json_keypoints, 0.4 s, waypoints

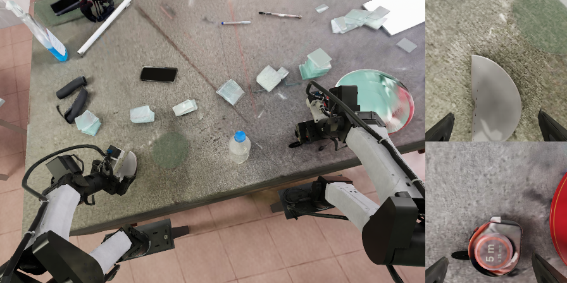R 215 -343 63, 35 1 -94, -1 -100 -1, 92. L 244 325 41, 39 -33 -86, -66 -75 -1, 92. Camera -1 -12 776, 35 0 -94, -23 -97 -9
{"right": {"points": [173.3, -343.7, 175.6, 215.6, -287.0, 63.7, 214.8, -398.8, 62.5]}, "left": {"points": [197.9, 364.8, 144.8, 207.2, 283.5, 40.7, 281.3, 367.2, 41.9]}}

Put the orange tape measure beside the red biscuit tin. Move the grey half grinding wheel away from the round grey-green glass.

{"right": {"points": [176.7, -342.7, 135.1, 217.1, -287.9, 21.6, 213.0, -399.6, 21.2]}, "left": {"points": [207.0, 356.7, 124.0, 216.2, 274.8, 20.4, 288.4, 360.2, 19.6]}}
